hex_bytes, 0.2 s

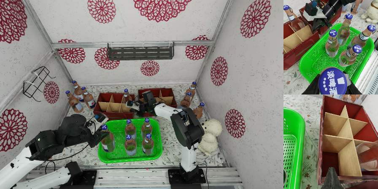R -82 731 506, -81 55 22, 9 -25 96, 0. L -188 585 282, 57 66 49, 66 -1 -75, 38. Camera 865, -1 74 67, 100 1 0

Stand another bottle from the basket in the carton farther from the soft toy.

7FF805801800800800FFF75E7D78488217337D9FFF
